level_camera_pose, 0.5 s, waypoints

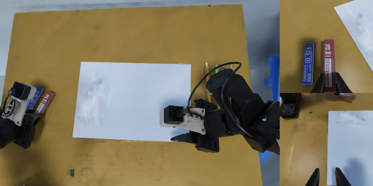R 24 769 182, -75 66 1, 3 2 100, 29. L -323 832 246, 32 75 58, 89 -2 -45, 19. Camera 871, -7 94 34, 100 7 0
R506692295425566501503502600029 L419708311532575558589498455019

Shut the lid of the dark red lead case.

R506692295425566501503502600030 L418709312530575559590498456012
